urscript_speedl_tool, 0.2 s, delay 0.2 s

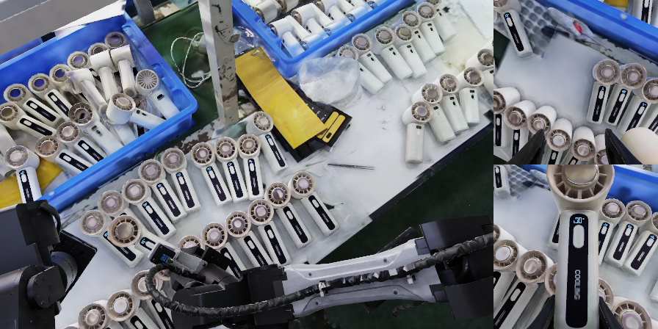R -133 638 45, -68 63 38, 48 -1 88, 39. L -319 570 37, -38 91 19, 47 1 89, 60. Camera 761, -1 93 36, 100 1 0

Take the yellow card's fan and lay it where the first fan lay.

speedl(in_tool([0.000, 0.000, 0.000, 0.00, 0.00, 0.00]), a=5) # right
rq_move(189) # right
speedl(in_tool([-0.046, 0.106, -0.049, -0.05, 0.02, 0.03]), a=5) # left
rq_move(90) # left
